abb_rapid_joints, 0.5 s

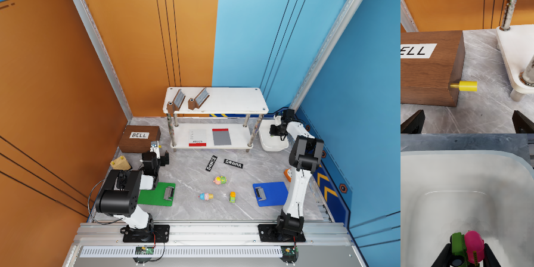R joints -14 137 114 -35 -6 -9, 576 -428 43, 53 -3 -85, -6 -100 0, 35. L joints -2 90 21 47 -7 3, 389 306 81, 93 8 -37, 5 -99 -9, 96. Camera -143 75 863, 65 -1 -76, -1 -100 1
T_ROB_R: MoveAbsJ [-13.8,137.1,114.1,-34.8,-5.7,-8.9], vmax, fine, tool0;
T_ROB_R: g_MoveTo 34.5;
T_ROB_L: MoveAbsJ [-2.4,89.8,21.3,46.6,-7.1,2.5], vmax, fine, tool0;
T_ROB_L: g_MoveTo 95.8;

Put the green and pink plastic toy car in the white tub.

T_ROB_R: MoveAbsJ [-13.8,137.7,113.9,-31.4,-5.6,-8.0], vmax, fine, tool0;
T_ROB_R: g_MoveTo 0.0;
